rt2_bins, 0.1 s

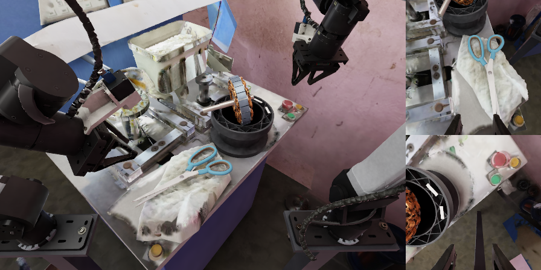R 289 -270 193, 22 8 -97, 12 -99 -5, 39. L 71 110 198, 39 -57 -72, -83 -56 0, 33. Camera -204 -16 506, 70 -2 -71, -2 -100 1

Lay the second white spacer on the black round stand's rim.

0 128 128 128 128 128 128 147 128 128 128 128 128 128 161
